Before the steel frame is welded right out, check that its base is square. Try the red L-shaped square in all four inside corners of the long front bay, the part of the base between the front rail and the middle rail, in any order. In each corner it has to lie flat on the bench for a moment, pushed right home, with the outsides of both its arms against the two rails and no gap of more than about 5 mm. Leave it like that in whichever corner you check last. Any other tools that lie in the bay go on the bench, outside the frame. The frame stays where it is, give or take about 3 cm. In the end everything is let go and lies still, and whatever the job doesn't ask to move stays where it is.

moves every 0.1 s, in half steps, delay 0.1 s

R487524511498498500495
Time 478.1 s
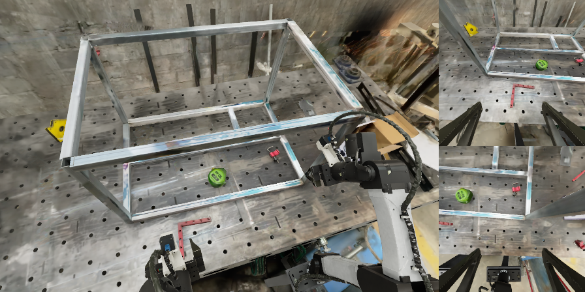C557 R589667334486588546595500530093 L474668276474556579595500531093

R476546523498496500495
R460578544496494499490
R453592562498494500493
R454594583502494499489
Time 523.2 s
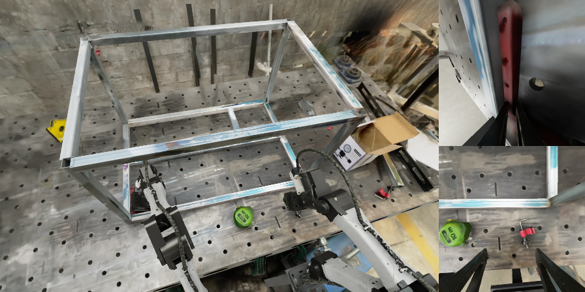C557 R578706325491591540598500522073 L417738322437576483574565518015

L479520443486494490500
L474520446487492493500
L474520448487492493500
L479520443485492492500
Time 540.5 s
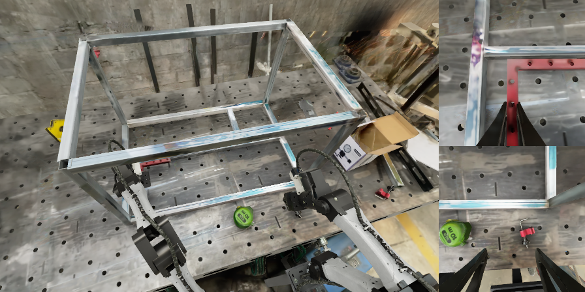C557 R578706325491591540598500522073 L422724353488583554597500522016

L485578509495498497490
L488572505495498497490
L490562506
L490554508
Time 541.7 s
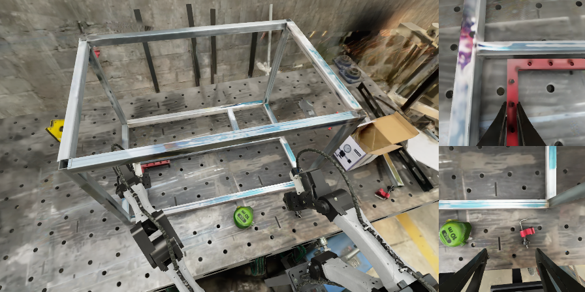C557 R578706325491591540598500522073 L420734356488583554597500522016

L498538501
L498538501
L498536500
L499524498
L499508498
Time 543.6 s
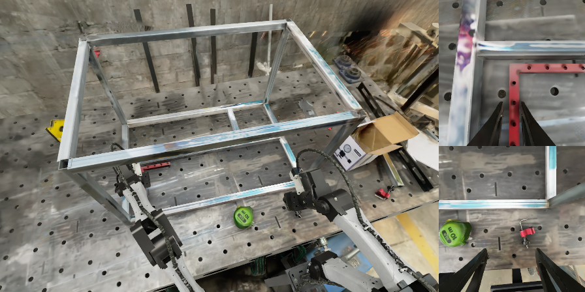C557 R578706325491591540598500522073 L418732357485584552597502524027

L505470530480500563492
L505488538477500577495
L493494535478498579493
L482500524479496575495
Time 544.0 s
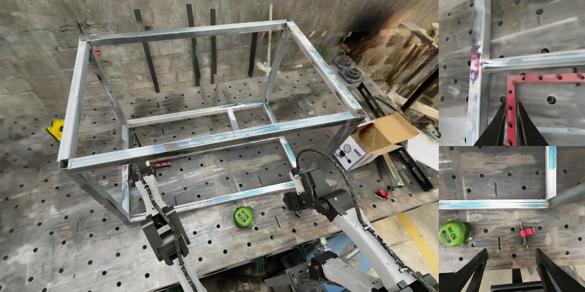C557 R578706325491591540598500522073 L422729363465581547594528520018

L472502514482494562500
L468510504485492550500
L470524495488492532500
L482536491487494519500
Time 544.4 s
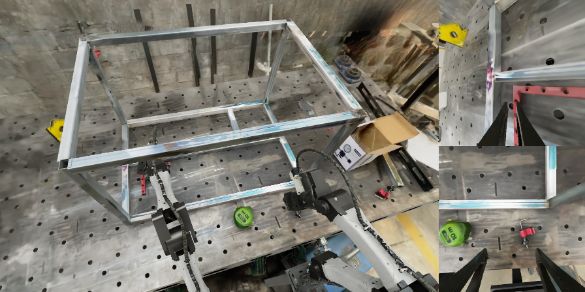C557 R578706325491591540598500522073 L421725368443570544582555519015

L488542489487496509500
L494542490488498505500
L496540491491498504500
L498538493491498504500
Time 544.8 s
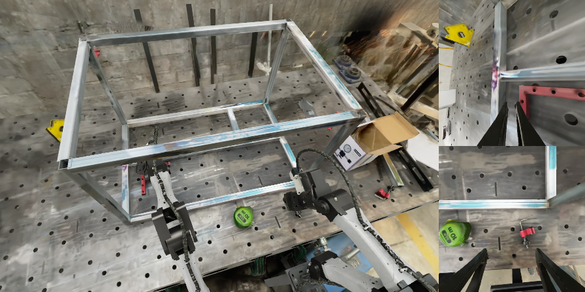C557 R578706325491591540598500522073 L419725367439567541578560519015

L500536492491498502500
L501526494494500500500
L502512499
hold
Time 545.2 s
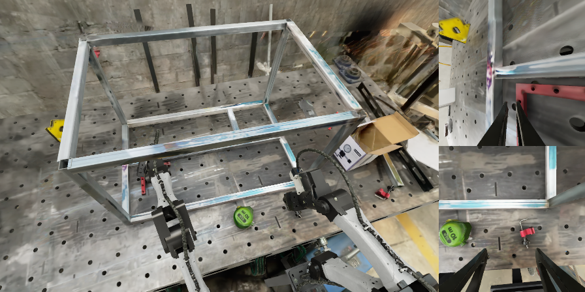C557 R578706325491591540598500522073 L419730366438569537577561517015

L501494504
L501496502
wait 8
L506506501
L510514502
L512522503
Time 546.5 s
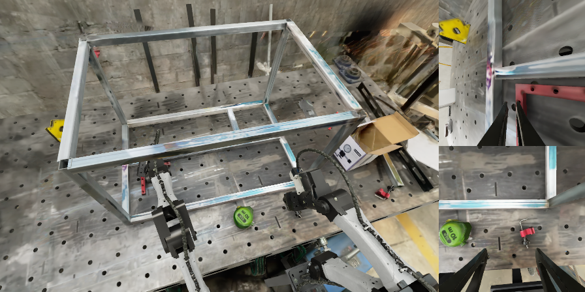C557 R578706325491591540598500522073 L419730366438568538577561517015

L512530503
L506534501
L502540499
L499546496
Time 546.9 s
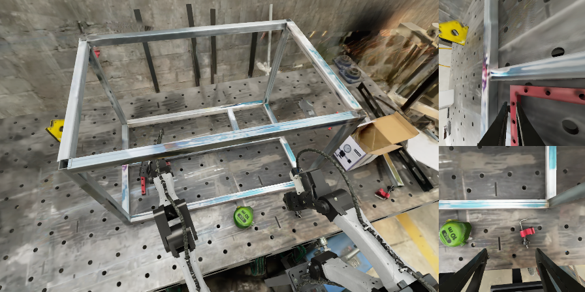C557 R578706325491591540598500522073 L421733367438568539577561516015

L499546496
L499534498
L499522498
L486514499
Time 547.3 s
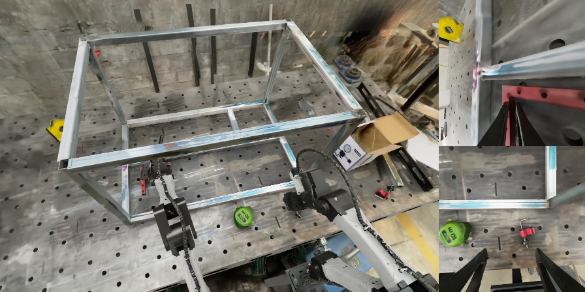C557 R578706325491591540598500522073 L421737367438568539577561516015

L476516498499498498500
L465518499497496497500
L462518503495498497500
L456518495493498496500
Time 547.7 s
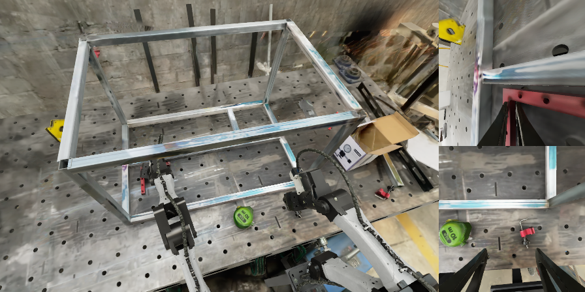C557 R578706325491591540598500522073 L419737369437567540577562517015

L455520491491498494500
L453520488491498494500
L453520490493500494500
L452518492495502495500
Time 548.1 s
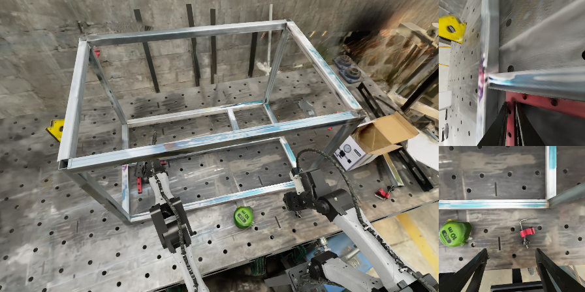C557 R578706325491591540598500522073 L413737369437568537576562517015

L450516496500504494500
L459512500501504496500
L468510504503502497500
L476510498502500499500
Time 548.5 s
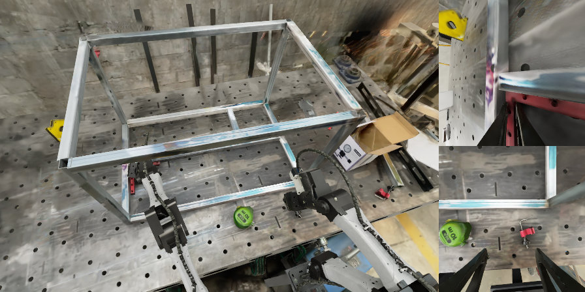C557 R578706325491591540598500522073 L406737368436568536576562517015

L475510492500498498500
L469510484500494500500
L463510476500492502500
L456510470500490502500
L447510464497486503500
L456510470500490502500
L460510478500492502500
L466510481500494500500
L469510486
L472510489502496500500
L477510494502498499500
L480510499
L480510499
L480510497
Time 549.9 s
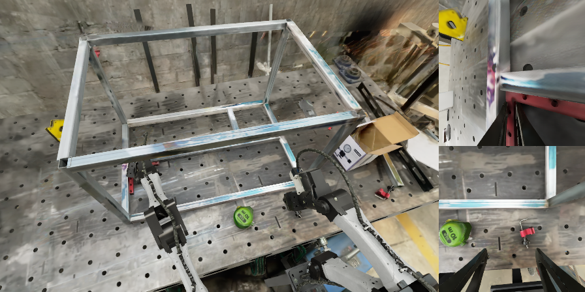C557 R578706325491591540598500522073 L405737368436568536576562517015

L480510497
L481510495
L481510495
L481510495
L481510495
L483510494
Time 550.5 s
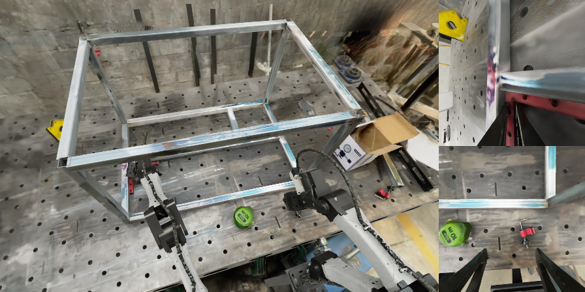C557 R578706325491591540598500522073 L405737368436568537576562517015

L487510493
L490510491
L490510489
L490510489
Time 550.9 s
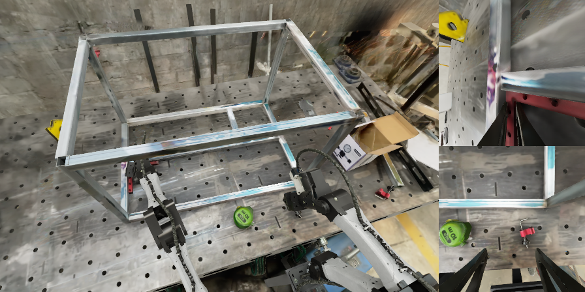C557 R578706325491591540598500522073 L404737369437568538577561518015

L492510490
L502530484493500494500
L512552478486502488500
L523564473481504485500
L535576468478506482500
L554580464476506482500
L571584462474508479500
L584586459474510479500
L595584458470510478500
L598586455467510475500
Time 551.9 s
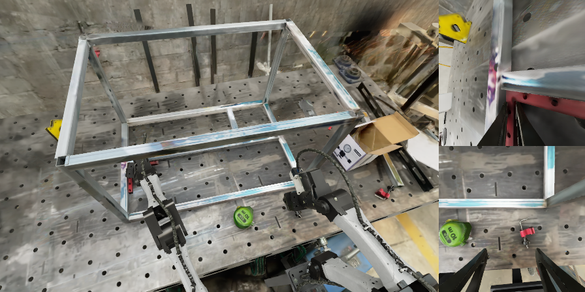C557 R578706325491591540598500522073 L404737369436565541576562520015

L593586458465510475500
L595586458466510473500
L597588458466510473500
L600588457466510473500
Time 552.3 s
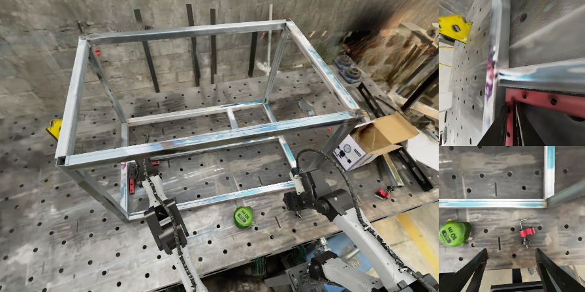C557 R578706325491591540598500522073 L406737368436565541575563520015

L601590458466510473500
L601590458466512473500
L602590456464512472500
L598590457464512470500
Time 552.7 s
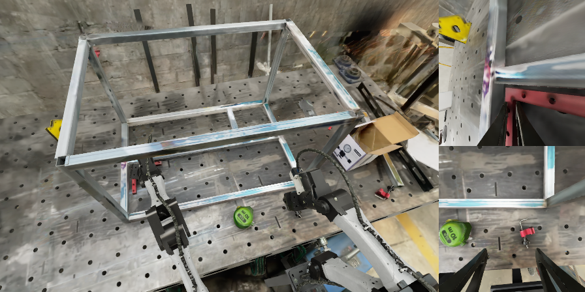C557 R578706325491591540598500522073 L409737368436565541575563520015

L591590457464512472500
L587590456464512472500
L587590456464510472500
L587590456464510472500
L587590456464510472500
L585590456464512472500
L585590456464512472500
L585590456464512472500
L575574463471510476500
L565556471476508482500
L550532484486504488500
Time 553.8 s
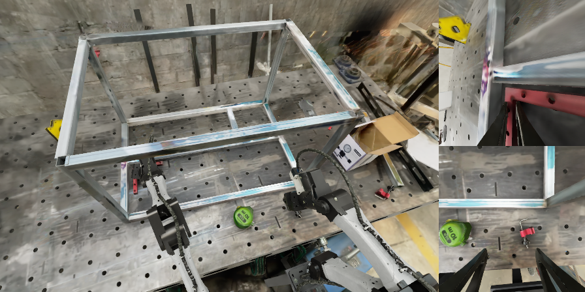C557 R578706325491591540598500522073 L410737368436565541575563520015

L534506496495502497500
L536484495495500497500
L538462497497500497500
L540450489501502488500
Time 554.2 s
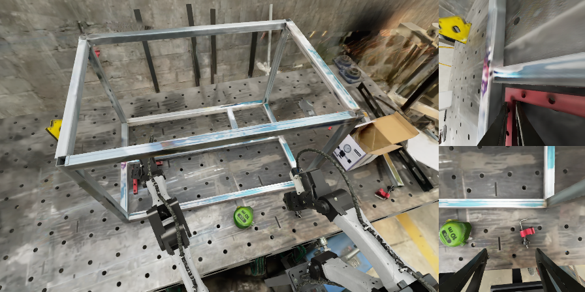C557 R578706325491591540598500522073 L410737368435564541575563520015

L540434481503504478500
L532430463511508457515
L526426455521510441515
L512430445525508434517
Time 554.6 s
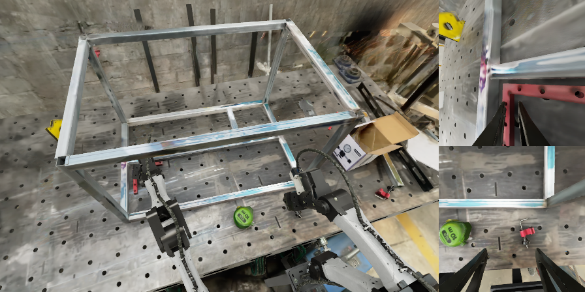C557 R578706325491591540598500522073 L413735366444571543583553520025

L512442443525508434510
L532456463520510443509
L551458484516514454500
L558454500512512470500
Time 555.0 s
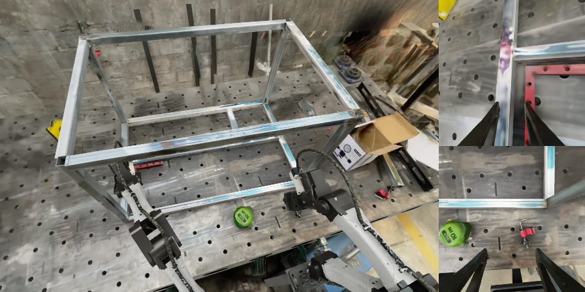C557 R578706325491591540598500522073 L405732355464579550593526527041

L557446512511512482500
L549446510507510489500
L541446508506508493500
L539448508503506495500
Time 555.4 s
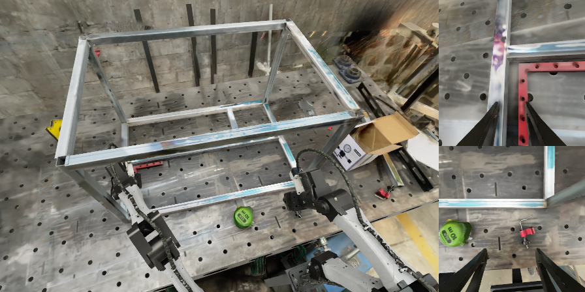C557 R578706325491591540598500522073 L408732355472580553595517525042

L537448507503506497500
L531448508504504499500
L520454509506504501500
L509472504
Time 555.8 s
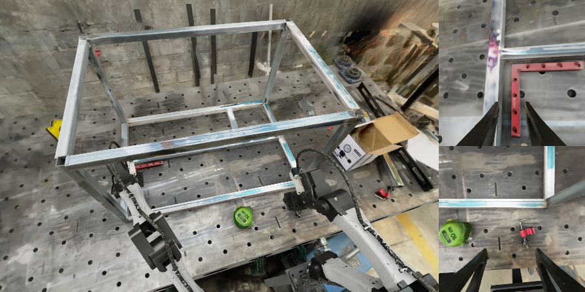C557 R578706325491591540598500522073 L412727356475580555596515523042

hold
L497516495
L497518495
L497518495
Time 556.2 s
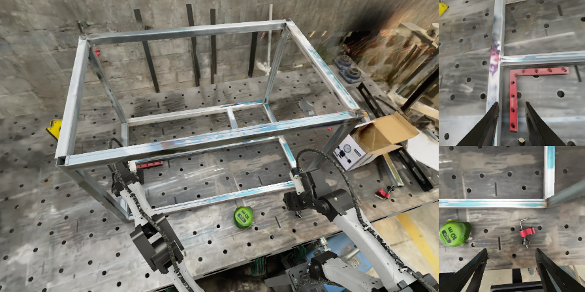C557 R578706325491591540598500522073 L413723357474578557596515523042

L499516496
L499516498
L500514500
L498512500
L498512500
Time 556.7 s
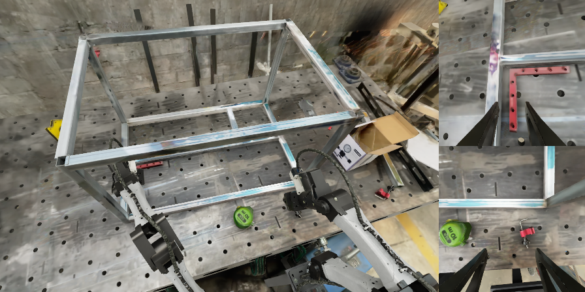C557 R578706325491591540598500522073 L413724357475579556596515523042

L498512500
L498510500
L498510500
L498508500
L498508501
L498506501
hold
L498496501
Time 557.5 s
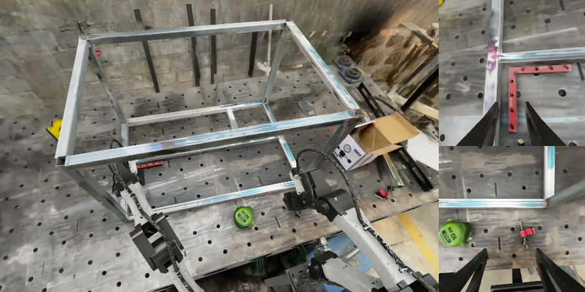C557 R578706325491591540598500522073 L413726356475579556596514522042

L498494501
L498494501
L495510503499500504493
L490524506499500506493
L490538506499500506493
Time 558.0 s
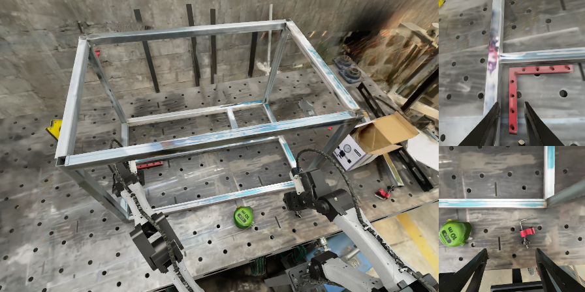C557 R578706325491591540598500522073 L412726357474579556596515523038

L493546502
L496544499497502503500
L498532501
L496522501
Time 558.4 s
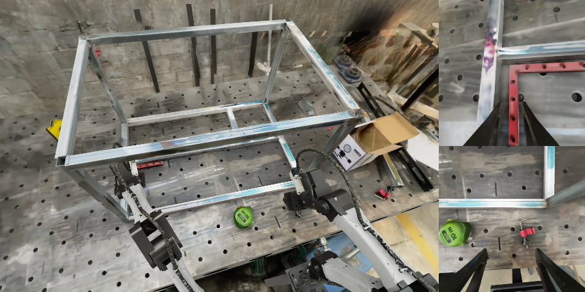C557 R578706325491591540598500522073 L411733357473580554596517523033

L498518501
L498520501
L500522500
L500524500
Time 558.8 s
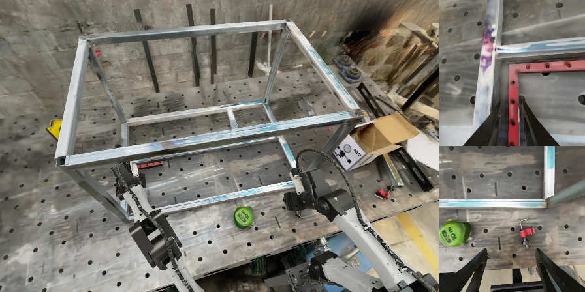C557 R578706325491591540598500522073 L411735357472579555596517523033

L502520499
L500514500
L500508498
L500506498
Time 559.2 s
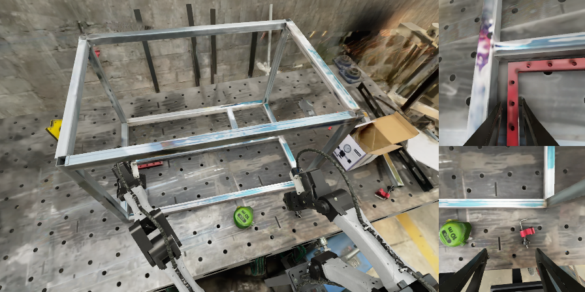C557 R578706325491591540598500522073 L411737357472579555596517523033

L502506499
L502506499
L502504499
hold
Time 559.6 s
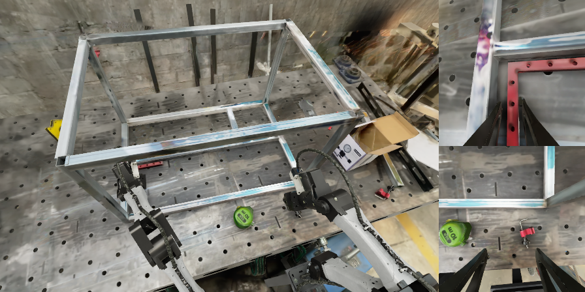C557 R578706325491591540598500522073 L411737357472579555596518523033

hold
hold
L500502498500500500468
L500502500500500500468
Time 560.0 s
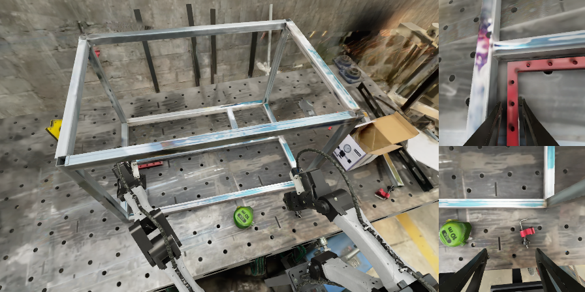C557 R578706325491591540598500522073 L411737357472579555596518522025

L500502500500500500485
L500502500500500500485
L500502500500500500485
L501484496
L501466494
L502438490
L505410487
L532400487500506500490
L555390493502510499490
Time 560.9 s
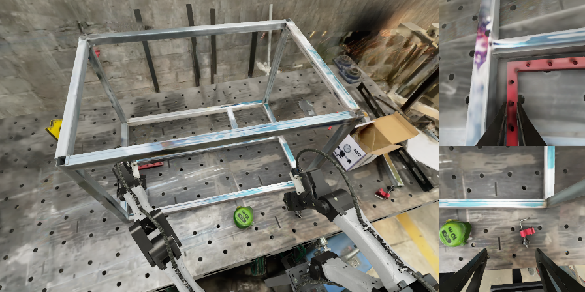C557 R578706325491591540598500522073 L412737356474580553596517522017

L592398503507520498490
L623406519513528499490
L645412530517536498490
L651416538521538497490
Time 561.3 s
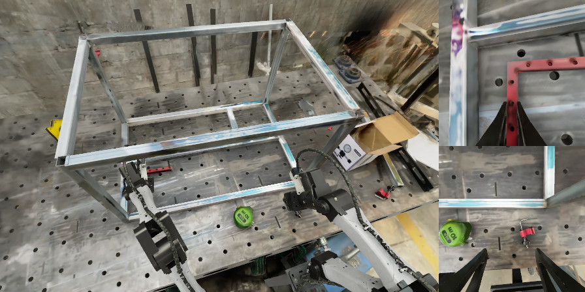C557 R578706325491591540598500522073 L426736351481586548598514513017

L648418542524538496490
L643420540524538494490
L641422540524538494490
L643426540525538492490
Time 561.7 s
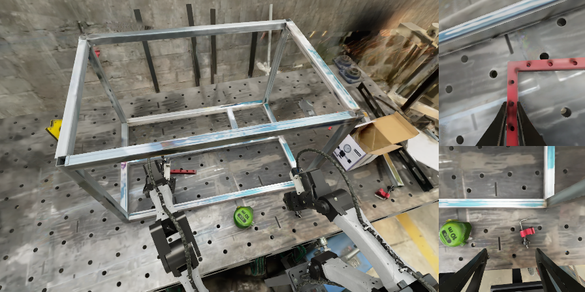C557 R578706325491591540598500522073 L450736353494587550599510494017

L647428537523538489490
L649430538522536487490
L652430534522536487490
L653432532520536486490
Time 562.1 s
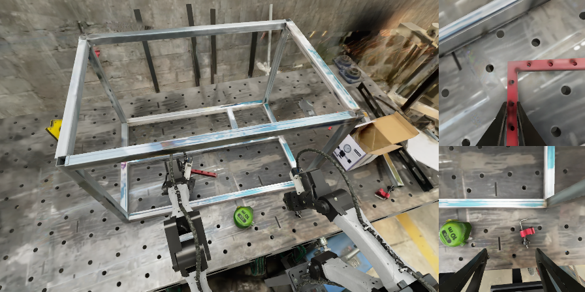C557 R578706325491591540598500522073 L473736356507586550597506476016

L653434530520536485490
L654436528519536482490
L642438527519532482490
L629438526517530482490
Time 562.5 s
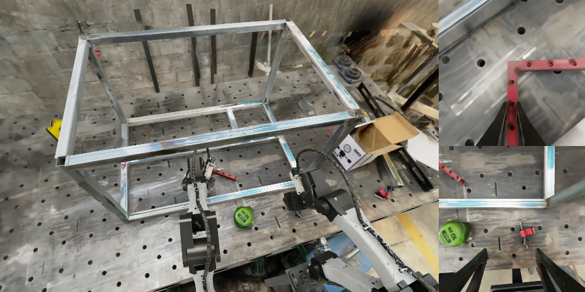C557 R578706325491591540598500522073 L496737357519586548591503458016

L598440527517522484490
L575442529517516484490
L548442531516510485490
L529444532516504485490
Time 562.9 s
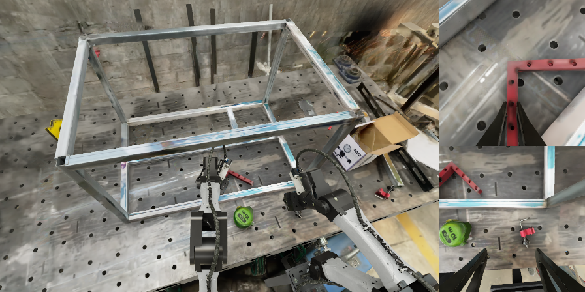C557 R578706325491591540598500522073 L510736357527585545585500447016

L518444534516502487490
L516442533516502487490
L516442533516502487490
L516442533516502487490
L515448529515502489490
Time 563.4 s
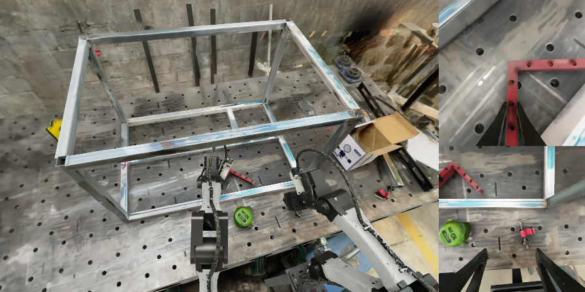C557 R578706325491591540598500522073 L512734359529584546585500447016

L512462517510502492490
L506476508507502496490
L503480505505500497490
L501482504
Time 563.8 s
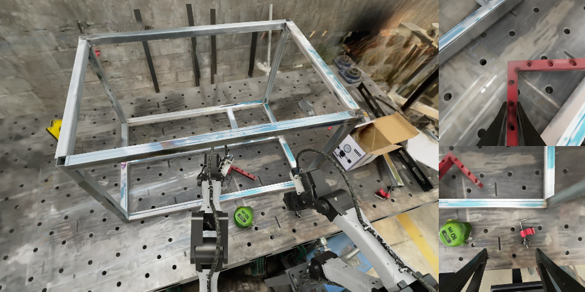C557 R578706325491591540598500522073 L513732360533581548584498446016

L499482504
L499482506
L499482504
L497486503
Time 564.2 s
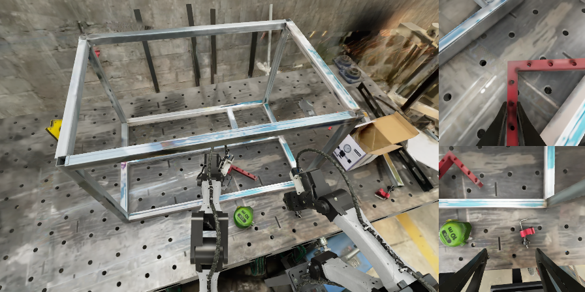C557 R578706325491591540598500522073 L514731360533581548584498446016

L499490504
L500498502
hold
L499504498
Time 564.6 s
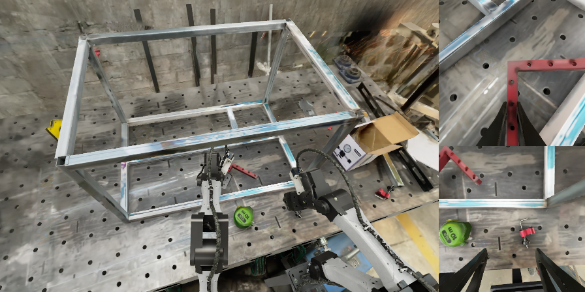C557 R578706325491591540598500522073 L514729361533580550584499446016

L499504498
L499504498
L499504498
L499504498
L499504498
L499504498
L499518498
L499530498
L497538497
L498546493
L499548489
L497552489494500500490
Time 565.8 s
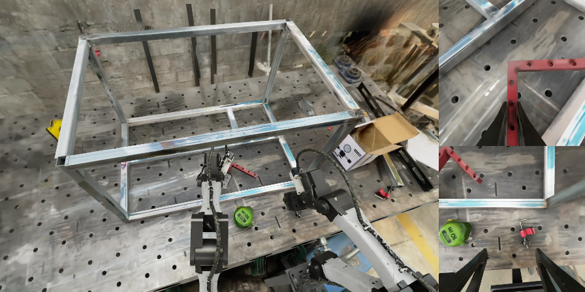C557 R578706325491591540598500522073 L514729362533579552584500446016

L497554489494500500490
L499560489492500500490
L497562489492500500490
L497562489491500502490
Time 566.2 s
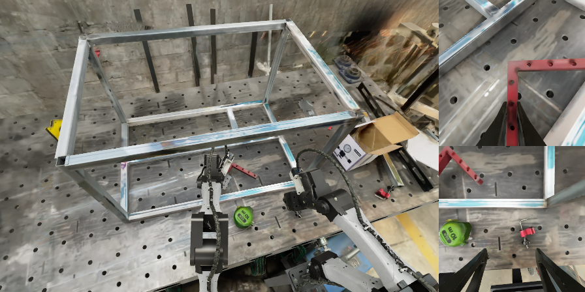C557 R578706325491591540598500522073 L514730362533578554584501446016

L497562487489500501490
L498560485487500501490
L498556485487500501490
L498556485489500501490
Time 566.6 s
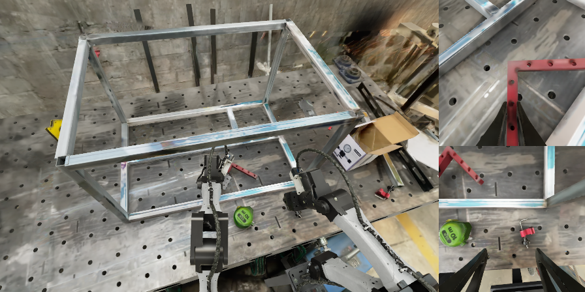C557 R578706325491591540598500522073 L514731362533577554584501446016

L498554485489500501490
L498554485489500501490
L498550485487500501490
L499532489492500500490
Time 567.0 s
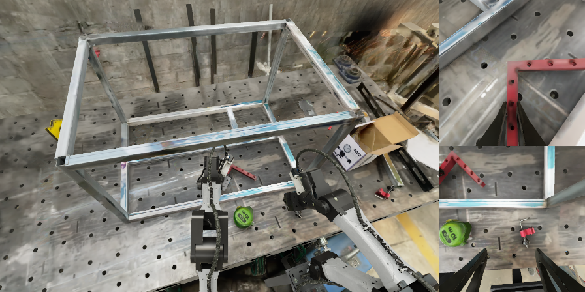C557 R578706325491591540598500522073 L514736361533579551584500446016

L497512495
L497510495
L497510495
L497510495
L497510495
L497510495
L500508494
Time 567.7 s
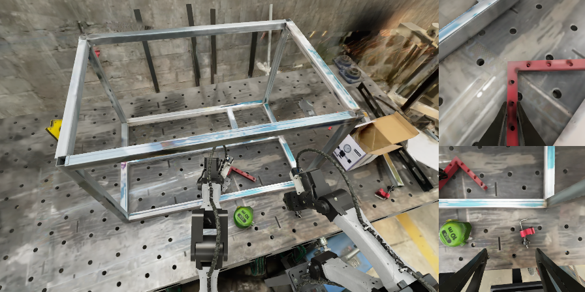C557 R578706325491591540598500522073 L514737361533579551584499446016

L500508494
L500506494
L500506494
L499504496
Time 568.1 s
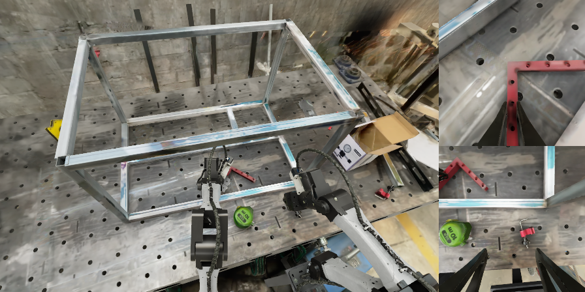C557 R578706325491591540598500522073 L513737361533579551584499446016

L499504496
L499504496
L499504496
L501504496
L501504496
L501504496
R481506518500490500494 L501500496498500501521
R462514536501480502494 L501496496498500501521
R432522563503466503489 L501478496498500501518
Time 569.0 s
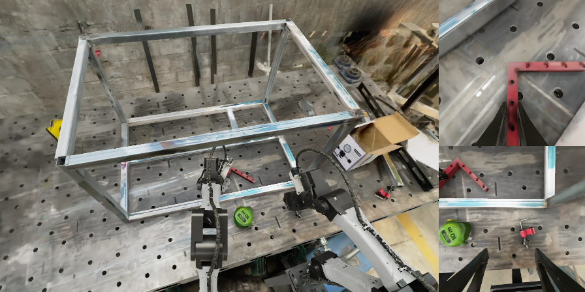C557 R577707326491592539597500523070 L513738361533580551584499446027

R410522587509454506489 L500460500
R396518602515448508489 L499430504
R391516606516444510489 L499400510506500501500
R389516606518442511489 L493380504510496501500
